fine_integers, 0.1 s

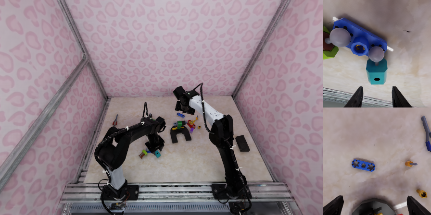R 480 -99 130, 40 -16 -90, -34 -94 2, 84. L 212 101 55, -23 -15 -96, 54 -84 0, 41. Camera -133 67 872, 66 0 -75, -1 -100 -1
48006,-9896,13049,29324,-5152,6566,8434,21180,10107,5484,29102,8580,-4134,4076

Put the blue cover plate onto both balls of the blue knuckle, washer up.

49772,-8807,10157,28234,-7388,7122,8464,21189,10101,5483,29102,8580,-4134,4127
